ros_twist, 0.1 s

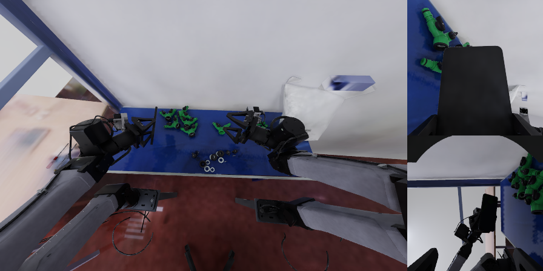R 290 -65 194, 38 92 -1, -2 0 -100, 91. L 279 254 145, 77 -49 -41, 22 -40 89, 82. Camera 49 4 562, 44 5 -90, 8 -100 -2

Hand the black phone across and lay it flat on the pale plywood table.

right_twist: {linear: {x: 0.000, y: 0.000, z: 0.000}, angular: {x: 0.00, y: 0.00, z: 0.00}}
right_gripper: {position: 0.092}
left_twist: {linear: {x: 0.000, y: 0.111, z: -0.029}, angular: {x: 0.36, y: 0.16, z: 0.28}}
left_gripper: {position: 0.040}
